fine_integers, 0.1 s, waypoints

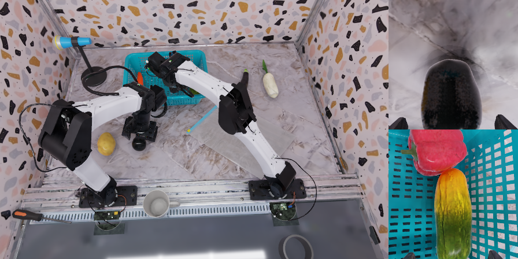R 432 8 100, 54 -30 -78, 5 -92 39, 55. L 199 196 60, -10 23 -97, -16 -96 -22, 74. Camera -187 8 842, 47 -2 -88, -4 -100 0
43192,800,9968,26542,2271,7668,5468,19872,19572,5982,-29014,2196,1672,7422

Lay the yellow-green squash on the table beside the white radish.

44485,325,6339,26661,2091,7309,5498,19578,19381,10035,-29051,2174,1672,7534
